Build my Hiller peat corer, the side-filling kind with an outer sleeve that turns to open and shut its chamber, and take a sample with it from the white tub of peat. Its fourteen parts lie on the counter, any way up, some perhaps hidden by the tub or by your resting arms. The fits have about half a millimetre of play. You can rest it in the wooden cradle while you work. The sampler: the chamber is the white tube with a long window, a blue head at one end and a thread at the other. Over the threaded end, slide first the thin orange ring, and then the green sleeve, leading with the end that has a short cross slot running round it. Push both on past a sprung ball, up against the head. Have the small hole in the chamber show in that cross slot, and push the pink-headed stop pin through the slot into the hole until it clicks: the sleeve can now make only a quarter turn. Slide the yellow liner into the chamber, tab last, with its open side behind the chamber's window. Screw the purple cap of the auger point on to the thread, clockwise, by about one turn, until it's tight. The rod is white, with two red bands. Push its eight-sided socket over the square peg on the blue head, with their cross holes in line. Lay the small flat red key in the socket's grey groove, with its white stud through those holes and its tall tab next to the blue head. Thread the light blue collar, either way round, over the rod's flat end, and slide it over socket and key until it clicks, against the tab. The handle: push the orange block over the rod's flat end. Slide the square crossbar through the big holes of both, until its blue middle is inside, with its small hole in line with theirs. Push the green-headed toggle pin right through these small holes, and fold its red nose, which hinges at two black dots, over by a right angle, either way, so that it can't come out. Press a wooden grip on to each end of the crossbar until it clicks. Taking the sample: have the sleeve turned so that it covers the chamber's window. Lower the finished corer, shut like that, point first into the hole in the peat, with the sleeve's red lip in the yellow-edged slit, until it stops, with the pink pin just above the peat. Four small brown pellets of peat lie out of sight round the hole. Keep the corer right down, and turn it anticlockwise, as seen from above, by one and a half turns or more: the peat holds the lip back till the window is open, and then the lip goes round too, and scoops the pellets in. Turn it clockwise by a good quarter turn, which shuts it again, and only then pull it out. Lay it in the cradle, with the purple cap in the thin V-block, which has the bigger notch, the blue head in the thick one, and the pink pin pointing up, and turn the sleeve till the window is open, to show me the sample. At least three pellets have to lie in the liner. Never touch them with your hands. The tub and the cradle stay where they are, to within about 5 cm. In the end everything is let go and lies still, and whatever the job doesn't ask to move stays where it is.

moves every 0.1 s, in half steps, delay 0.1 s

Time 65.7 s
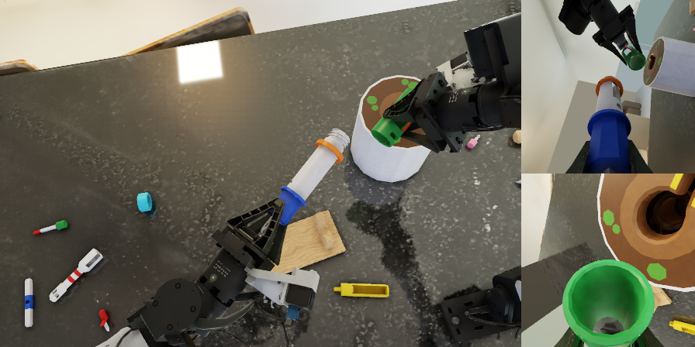C567 R531656337432569525556571456040 L492649301565493576519598493030

R423432485505490525490
R451450488503494517490
R472458497502498513490
R487464504504500509490
R491464506505500507490
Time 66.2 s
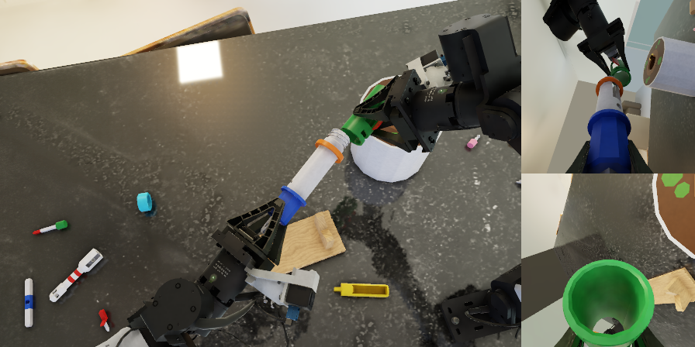C567 R520651334425562523550577460040 L492649301565493576519598493030

R491464506507498507490
R493464507507498507490
R493470505505498505490
R496480501503498505490
R496490499
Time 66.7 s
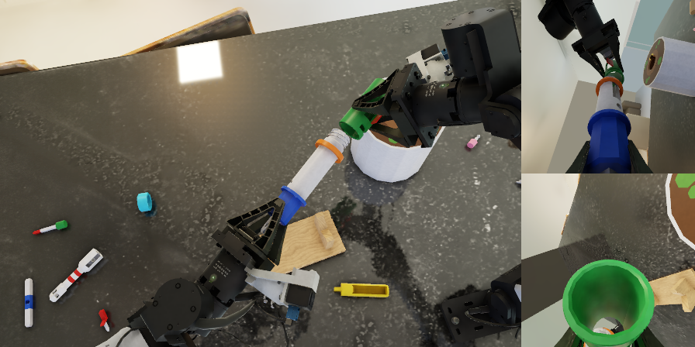C567 R519647335423559525548579461040 L492649301565493576519598493030

R498498498
hold
hold
hold
hold
